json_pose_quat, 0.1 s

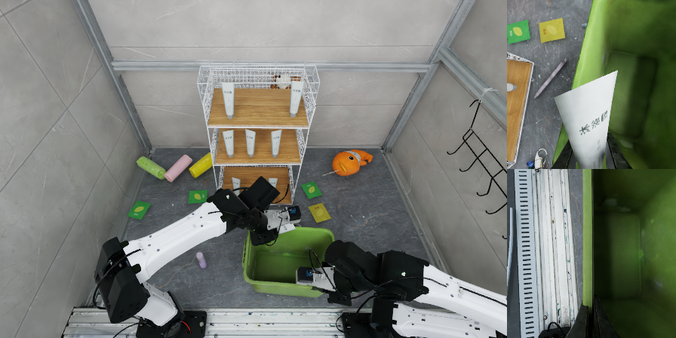R 70 -104 161, 11 50 -86, 99 -7 8, 3. L 211 6 198, 17 -47 -87, -98 -16 -11, 24. Camera -129 59 883, 65 1 -76, 1 -100 0
{"right": {"position": [0.070, -0.104, 0.161], "rotation": [0.151, -0.700, -0.663, -0.219], "gripper": 0.003}, "left": {"position": [0.211, 0.006, 0.198], "rotation": [0.123, 0.729, -0.635, 0.225], "gripper": 0.024}}

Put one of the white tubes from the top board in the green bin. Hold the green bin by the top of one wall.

{"right": {"gripper": 0.000}, "left": {"position": [0.190, 0.009, 0.173], "rotation": [0.135, 0.712, -0.667, 0.173], "gripper": 0.000}}
